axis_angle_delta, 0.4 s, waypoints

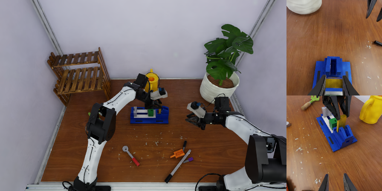R 338 -189 127, 34 76 -56, 91 -41 -1, 25. L 433 -43 116, -2 -78 -63, -100 1 2, 28. Camera -108 43 882, 63 1 -78, 0 -100 -1

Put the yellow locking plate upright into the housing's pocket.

right gripper: 2.5
left position: 0.2 0.1 -0.7; rotation: 0.13 -0.99 -0.03 0.9; gripper: 0.0
